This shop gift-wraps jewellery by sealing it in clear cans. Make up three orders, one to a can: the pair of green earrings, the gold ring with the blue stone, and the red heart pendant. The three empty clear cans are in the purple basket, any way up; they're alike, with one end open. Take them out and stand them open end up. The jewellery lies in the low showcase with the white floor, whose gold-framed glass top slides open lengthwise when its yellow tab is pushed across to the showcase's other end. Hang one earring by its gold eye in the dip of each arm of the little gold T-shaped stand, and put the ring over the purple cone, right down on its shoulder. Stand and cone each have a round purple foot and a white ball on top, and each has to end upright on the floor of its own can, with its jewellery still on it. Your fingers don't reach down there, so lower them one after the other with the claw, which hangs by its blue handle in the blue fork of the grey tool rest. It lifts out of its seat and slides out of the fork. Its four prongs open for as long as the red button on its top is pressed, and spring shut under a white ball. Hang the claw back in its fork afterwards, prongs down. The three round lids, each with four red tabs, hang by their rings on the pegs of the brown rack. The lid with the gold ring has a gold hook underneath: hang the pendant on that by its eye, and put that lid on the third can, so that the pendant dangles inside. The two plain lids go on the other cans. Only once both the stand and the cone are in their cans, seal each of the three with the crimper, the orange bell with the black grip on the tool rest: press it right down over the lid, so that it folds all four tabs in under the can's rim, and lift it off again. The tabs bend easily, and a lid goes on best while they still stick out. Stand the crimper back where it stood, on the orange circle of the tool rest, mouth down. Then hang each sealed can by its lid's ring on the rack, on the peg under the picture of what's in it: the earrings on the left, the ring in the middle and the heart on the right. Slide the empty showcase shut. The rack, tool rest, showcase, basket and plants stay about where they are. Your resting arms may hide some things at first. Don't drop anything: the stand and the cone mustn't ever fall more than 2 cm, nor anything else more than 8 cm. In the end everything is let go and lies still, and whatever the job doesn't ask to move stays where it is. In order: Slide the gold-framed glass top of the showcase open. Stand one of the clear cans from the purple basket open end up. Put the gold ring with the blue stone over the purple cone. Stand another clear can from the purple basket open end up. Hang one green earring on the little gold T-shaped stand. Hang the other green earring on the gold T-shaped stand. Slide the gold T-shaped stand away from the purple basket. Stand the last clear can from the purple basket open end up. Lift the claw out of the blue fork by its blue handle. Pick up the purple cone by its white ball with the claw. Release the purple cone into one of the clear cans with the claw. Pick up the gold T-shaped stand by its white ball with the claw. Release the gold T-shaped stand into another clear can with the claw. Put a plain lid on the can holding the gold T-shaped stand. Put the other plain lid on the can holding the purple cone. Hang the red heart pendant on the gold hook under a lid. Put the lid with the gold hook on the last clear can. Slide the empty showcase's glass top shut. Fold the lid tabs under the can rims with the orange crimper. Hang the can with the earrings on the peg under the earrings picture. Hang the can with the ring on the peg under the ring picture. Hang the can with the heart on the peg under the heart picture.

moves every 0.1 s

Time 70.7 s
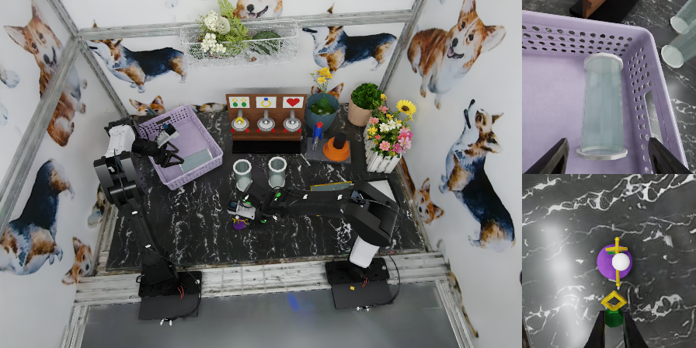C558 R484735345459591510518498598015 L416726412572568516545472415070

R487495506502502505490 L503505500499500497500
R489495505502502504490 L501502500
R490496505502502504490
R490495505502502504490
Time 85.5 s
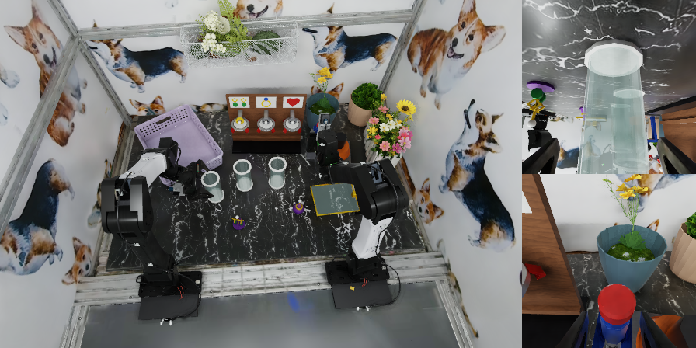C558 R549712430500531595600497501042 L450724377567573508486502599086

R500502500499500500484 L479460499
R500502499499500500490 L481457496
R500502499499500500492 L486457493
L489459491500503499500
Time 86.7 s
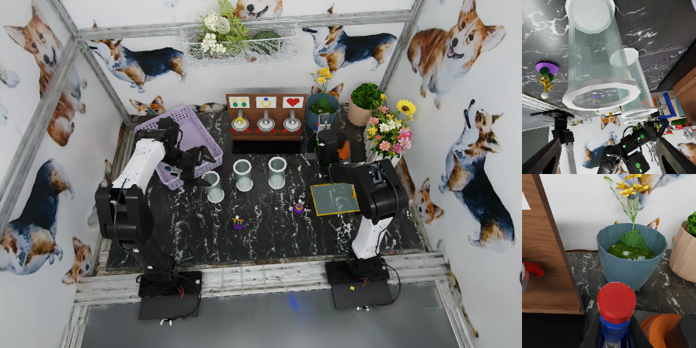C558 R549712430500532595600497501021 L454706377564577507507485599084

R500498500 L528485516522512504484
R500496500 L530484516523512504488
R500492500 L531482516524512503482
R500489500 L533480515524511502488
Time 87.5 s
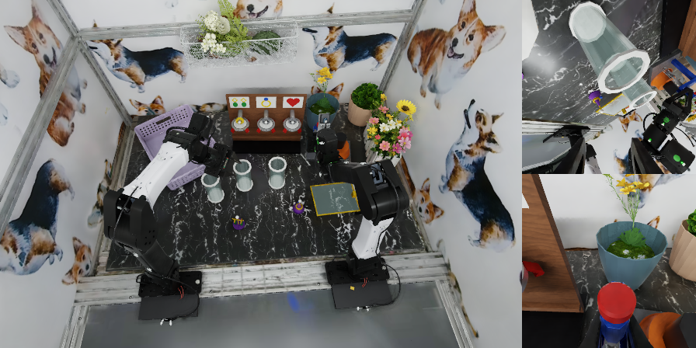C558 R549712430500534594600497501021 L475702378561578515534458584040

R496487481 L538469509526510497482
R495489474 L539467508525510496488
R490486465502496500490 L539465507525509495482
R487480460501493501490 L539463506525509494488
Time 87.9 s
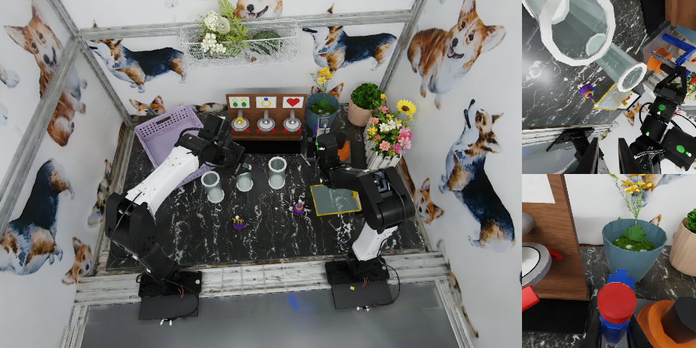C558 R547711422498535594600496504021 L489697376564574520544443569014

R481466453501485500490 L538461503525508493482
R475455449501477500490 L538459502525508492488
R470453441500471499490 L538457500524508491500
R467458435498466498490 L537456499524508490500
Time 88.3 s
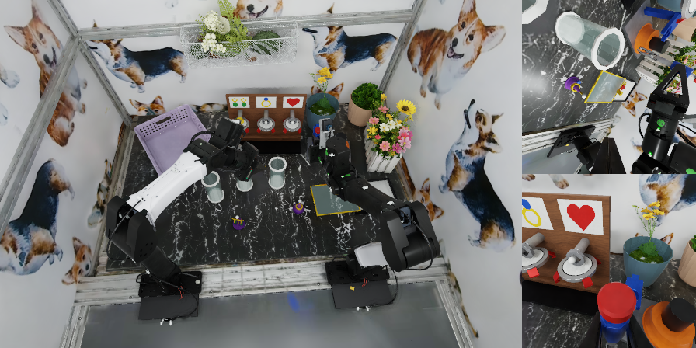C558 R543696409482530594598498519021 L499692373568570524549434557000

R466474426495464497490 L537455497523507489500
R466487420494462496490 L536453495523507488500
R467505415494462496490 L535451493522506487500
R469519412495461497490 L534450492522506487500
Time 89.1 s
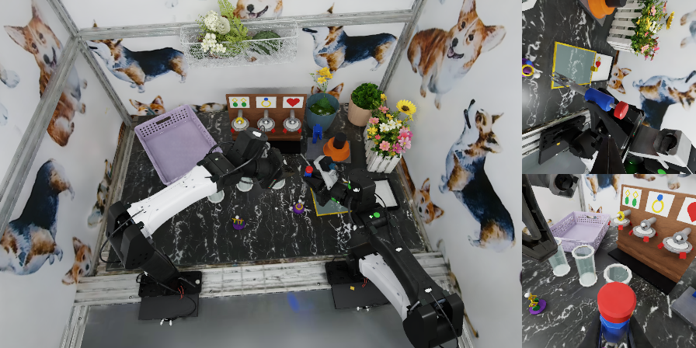C558 R530692366431531565568498573021 L520679361580554526547417528000

R493517489500493499490 L522471501515501488500
R495509494502495500490 L518484506512500490500
R496504495503496500490 L516497510510500492500
R497500496504497501490 L516506511508499493500
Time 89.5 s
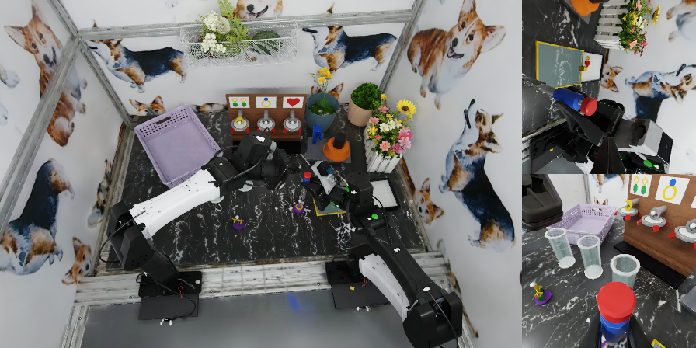C558 R529697364429533562566499575021 L524678361583549529544413523000

R497497497504497501490 L518510511507500494500
R497497498504497501490 L519513511507500494500
R497496498504498501490 L517510511506500495500
R497496498504498501490 L514504510506499494500
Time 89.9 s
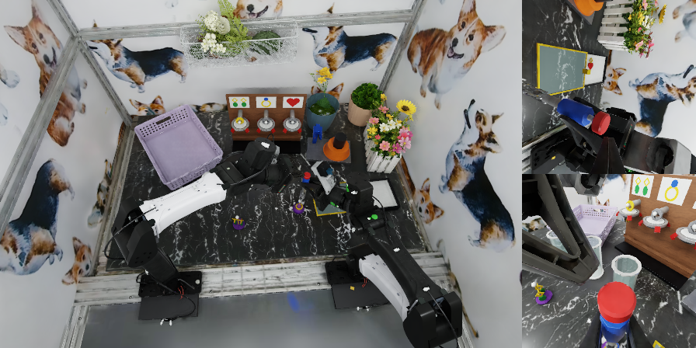C558 R529697364428532562565499576021 L527685362583548529544413522000

R499497498503498500490 L512496509506499494500
R499498498503499500490 L510493507506499494500
R499498499 L508493506506500495500
L508494506505500496500
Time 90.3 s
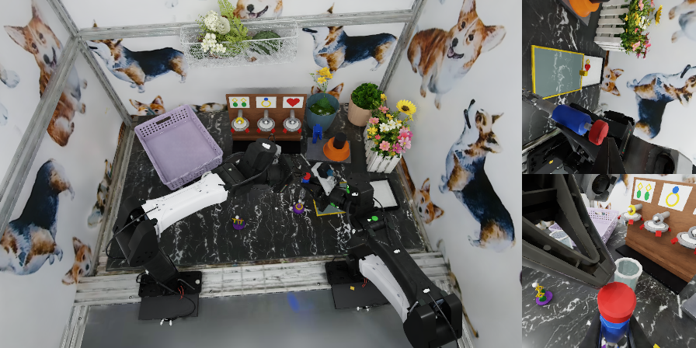C558 R528696363427530562564497577021 L528685362583547530542412521000

L507496506504500496500
L507496506504500496500
L506496505504500497500
L504495504504500497500
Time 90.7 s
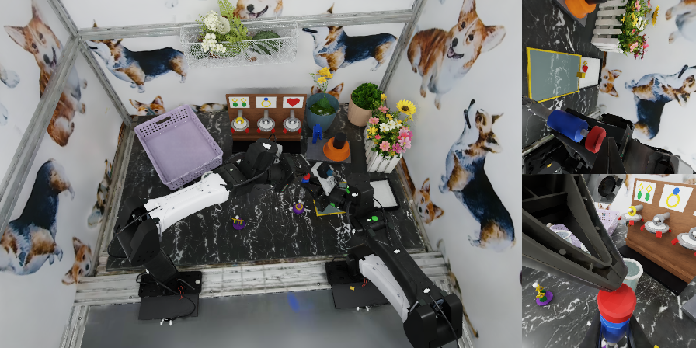C558 R528696363427530562564496577021 L529684363584545531540411519000

L502496503503500498500
L501497501
hold
hold
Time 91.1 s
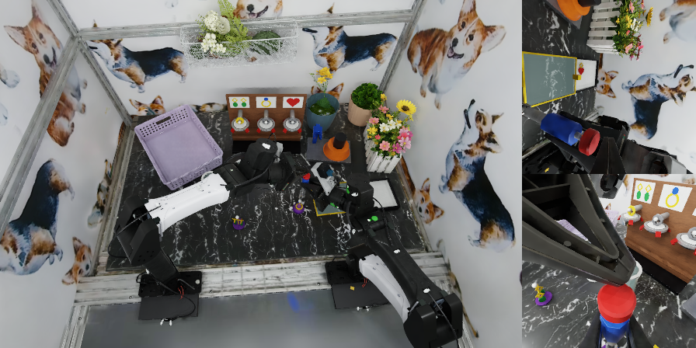C558 R528696364428530562564496577021 L530683364585542532539409517000

hold
hold
R499501499 L500501499
R498501499 L500502499
R498501499 L500504499
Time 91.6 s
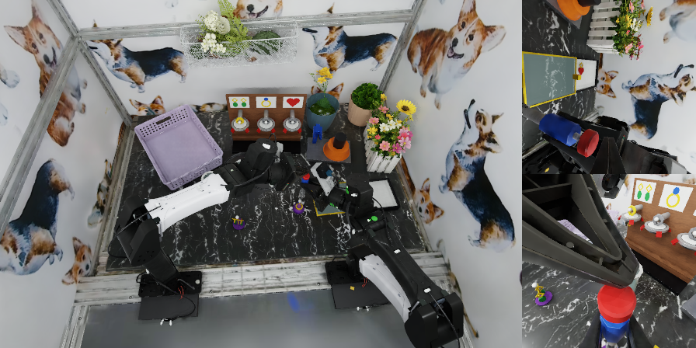C558 R528696363428530562564496577021 L530684364585543532539410517000

R498500499 L500505499
L500506499
L501506499
L501509500
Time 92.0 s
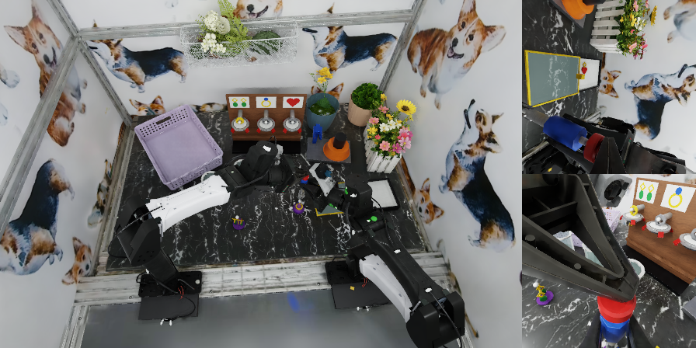C558 R527696363427530562564495577021 L529686363585543531540410517000

L501511501
L500511501
L500513500
R499498499 L499511500
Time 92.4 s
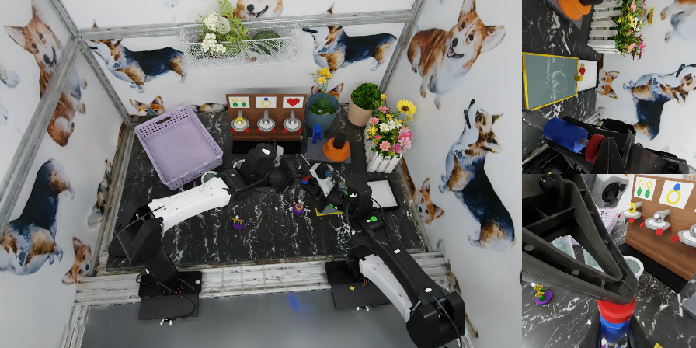C558 R528697363428531562565496576021 L530687364586541532538409515000

R499497500 L499510500
R499497500 L499510499498500502500
R499498500 L499510499498500502500
R499497500 L499510499498500502500
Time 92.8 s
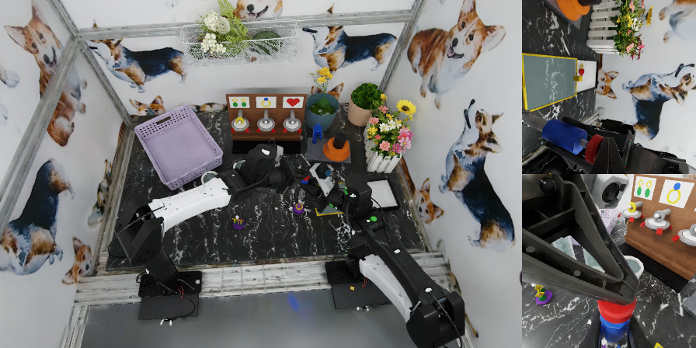C558 R528697363428532562565497576021 L530687364586540532537408515000

R499497500 L498510499497500503500
R499498500 L498510499497500503500
R499497500 L498510499497499503500
R499497500 L498509499497499503500
R499498500 L498509499498500503500
R499498500 L498509499498500503500
R499498500 L498509499498500503500
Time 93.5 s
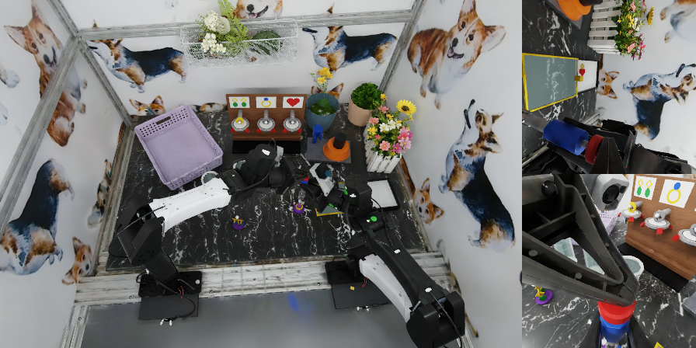C558 R528697363428532562565497576021 L530688364586541532538409515000

R499497500 L498507499498500502500
R499497500 L499504499
R500497500
R500497501
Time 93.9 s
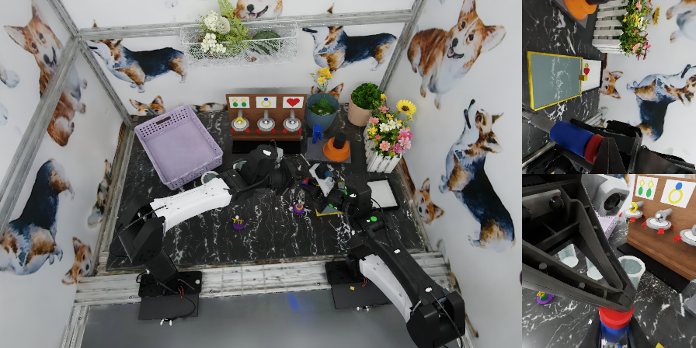C558 R527697363428532562564497577021 L530690364585543532539410516000

R500498501
R500498501
R500499501 L500501500
R500501501 L500502500
R501504501 L500505501
R501507502 L500508501
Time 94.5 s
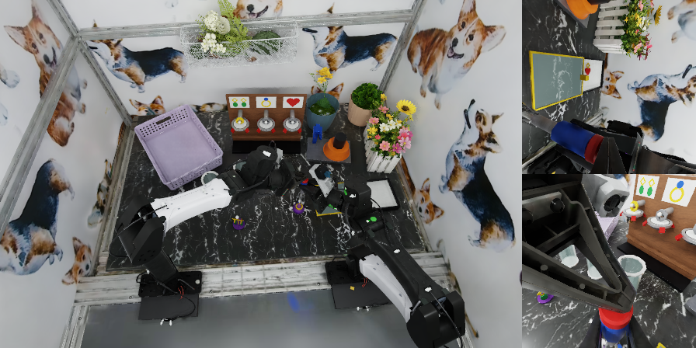C558 R527698363428532561564497577021 L530691363585543531539410517000

R501508502 L500509501
R501508503 L501509501
R501507503 L502508502
R501507503 L502508502
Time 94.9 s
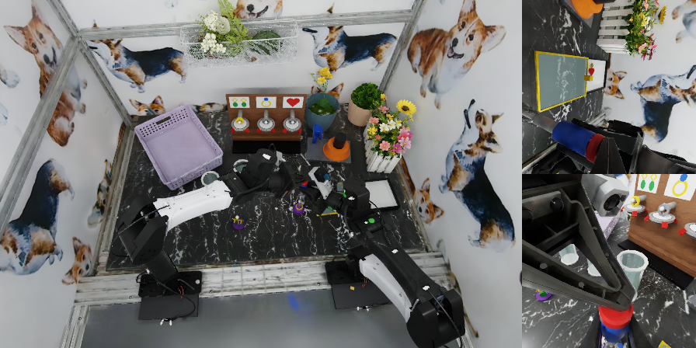C558 R527701362427532561564497577021 L529694363585543531540410517000

R500507503 L502509502
R500506503 L502508502
R501502503 L502504502
R501499503 L502501502
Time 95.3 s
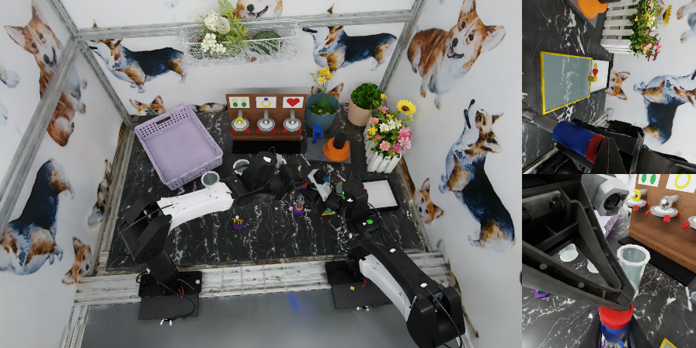C558 R527704363428533561564498577021 L529697363584544531540410517000

R501497503 L502497502
R501497503 L502495502
R501497503 L502493501
R501497503 L503490501
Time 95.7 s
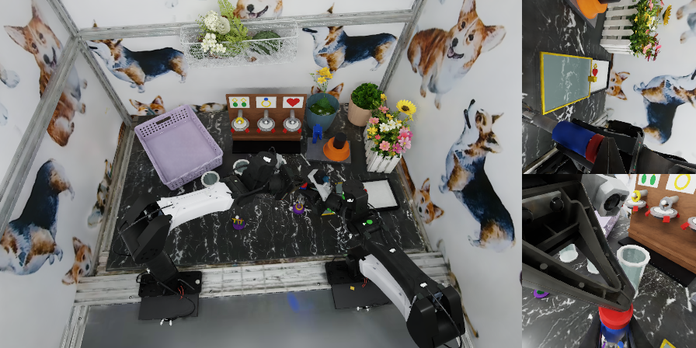C558 R527704363427532561564497577021 L529697363584544531540410517000

R500498502 L503488502
R500498502 L503485502
L503483502
L502482502
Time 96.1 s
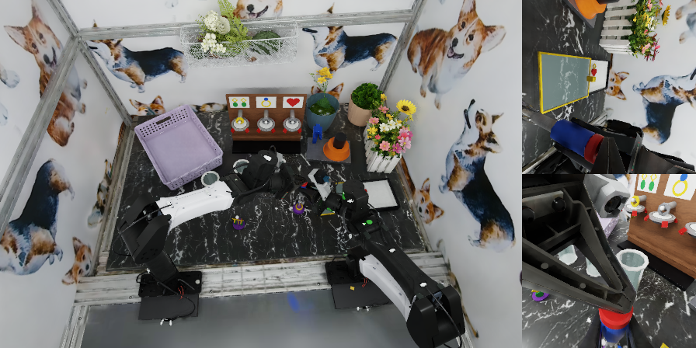C558 R527703363427530562564496577021 L530696364584544531540410518000

R501503501 L501480503
R501504500 L500477503
R501505500 L499473504
R501506499 L499470504502500497500
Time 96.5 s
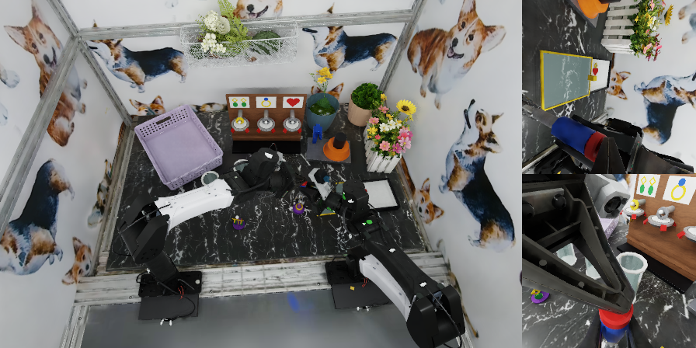C558 R527702363427528562564495577021 L529695363583547530542412519000

R501506499497500499490 L499468505503500496500
R501506499497500499490 L499467505504500495500
R501506499497500499490 L500467505504500494500
R501506499 L501467505505500494500
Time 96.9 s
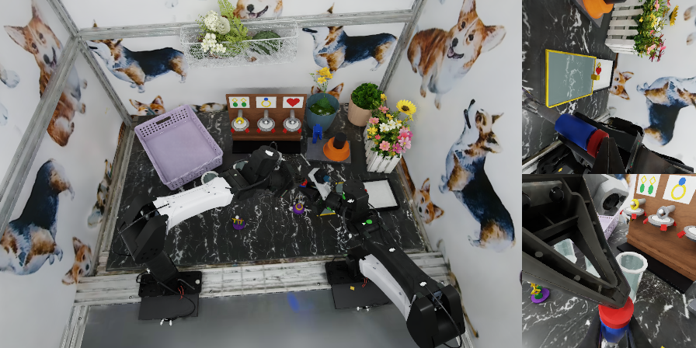C558 R527702363427529562564495577021 L528695363582549530544413521000

R501505498 L502467505505500493500
R501505499 L502467505506500493500
R501504499 L503466505506500492500
R501503499 L503465506506500492500
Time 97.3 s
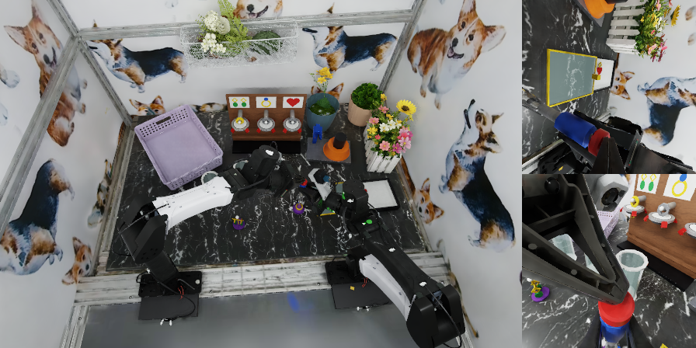C558 R527703363427530562564496577021 L528694363582549530545413521000

R500502499 L503468505506500492500
L502473504505500494500
L502480501504501495500
L503486501503501496500
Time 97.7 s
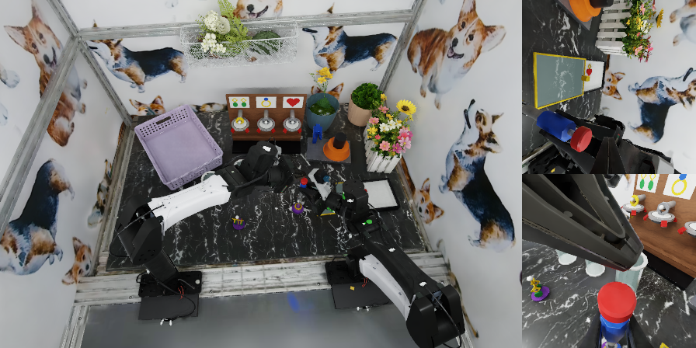C558 R527703363427530562564496577021 L529688364584545531541411519000

L502493501502501497500
L501497501
hold
hold
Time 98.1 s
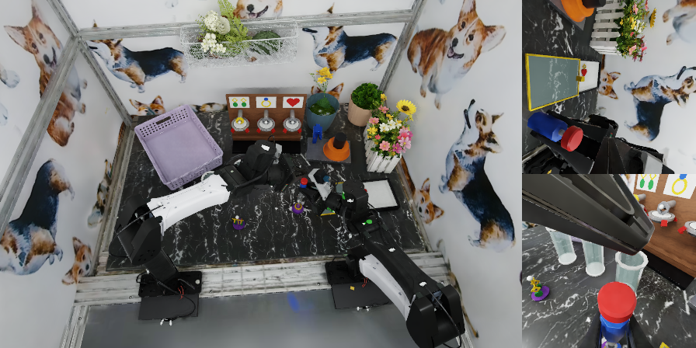C558 R527703363427530562564496577021 L529686365585542532539409517000

hold
L500502499
L499503499
L499503499
L500502499
L499503499
L499503499
R500499500 L499501500
R500497500 L498499501
R500495500 L495494504
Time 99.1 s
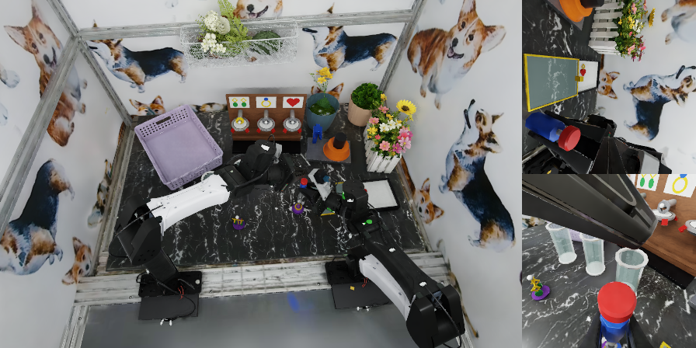C558 R527704363428531562564497577021 L529686365585542532539409517000

R500491500 L493489506
R499486501 L491482508
R498481501 L490475508
R496473501 L488469506500500501500
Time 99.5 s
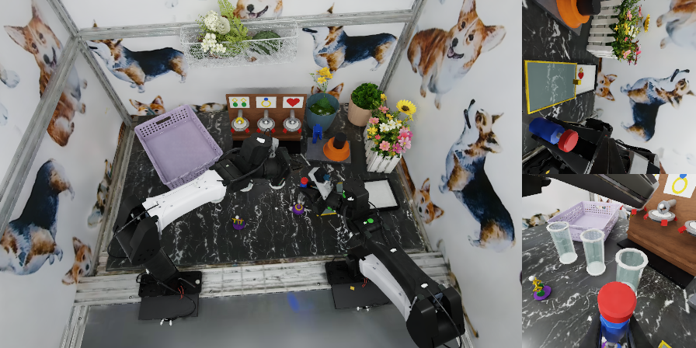C558 R527702363428532561564497577021 L526681368585541533538409517000

R494469502502499501490 L486467505
R490458503502498501490 L485463502499499502500
R487453504502498501490 L483462501498498502500
R484452506501498501490 L480462500497498503500
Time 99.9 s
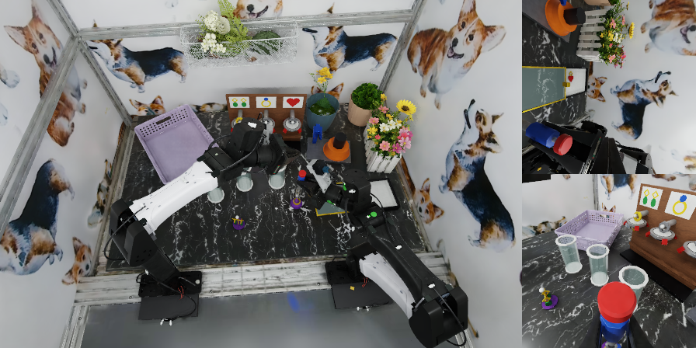C558 R525692363426531560562496579021 L523669370585540535536408515000

R483454506500498500490 L478463500497497503500
R480458509499498500490 L474467502497497504500
R478460510499498501490 L471472503496496504500
R474464513499498501490 L468477505496496505500
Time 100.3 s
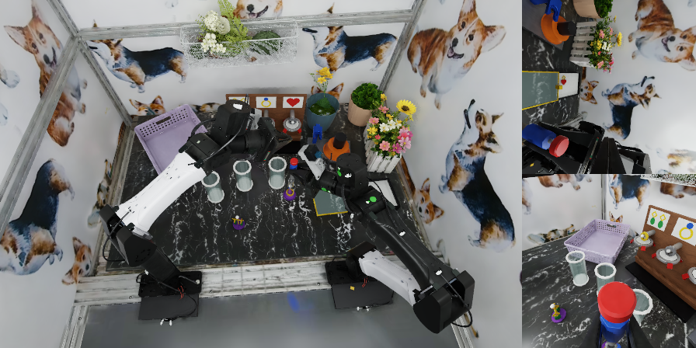C558 R517677365423531555557496582021 L515653373584539539535408516000

R472466514499498501490 L466479506496496504500
R471466516500498501490 L465481507496496504500
R471464516501498502490 L465481507496496504500
R471463516502498503490 L467481507496496504500
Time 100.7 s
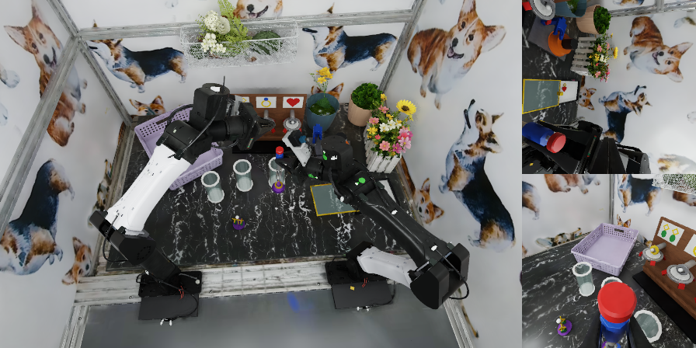C558 R506669369420533550552497585021 L503643376581539545534408518000

R470464517501498503490 L468483508496497503500
R470470520501497502490 L471494513494497504500
R470474522501496502490 L473505519493496505500
R470481526501495502490 L476513524492496505500
